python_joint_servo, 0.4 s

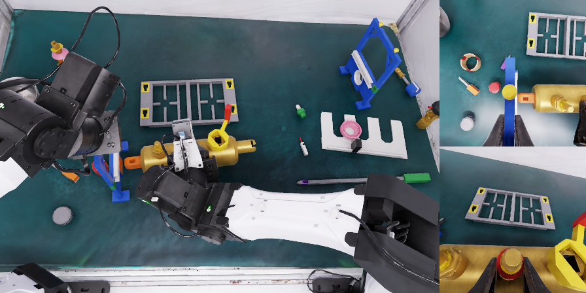R joints 69 108 64 -5 52 36, 282 51 113, 88 9 -46, 13 -99 6, 29. L joints -30 72 67 -61 -17 -33, 268 208 197, 48 6 -87, 13 -99 0, 8. Camera -14 21 724, 44 -5 -90, -2 -100 5
right.servo_j([1.206, 1.879, 1.111, -0.087, 0.912, 0.624])
right.gripper.move(0.029)
left.servo_j([-0.520, 1.262, 1.170, -1.068, -0.293, -0.584])
left.gripper.move(0.008)

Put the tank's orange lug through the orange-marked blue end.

right.gripper.move(0.000)
left.servo_j([-0.552, 1.277, 1.168, -1.048, -0.303, -0.628])
left.gripper.move(0.000)
